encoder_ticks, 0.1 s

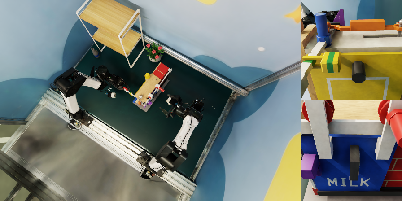R joints -4 112 85 -64 -72 -91, 374 -171 174, 6 94 -34, 100 -6 1, 91. L joints -7 117 41 74 80 95, 334 95 118, 3 -100 0, 3 0 -100, 30. Camera 183 -180 1007, 18 11 -98, 53 -84 1
2008,3324,3016,1324,1233,1009,91,1972,3380,2517,2885,2963,3128,30

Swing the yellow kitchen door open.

2008,3324,3016,1324,1233,1009,92,1979,3405,2534,2888,2970,3112,31
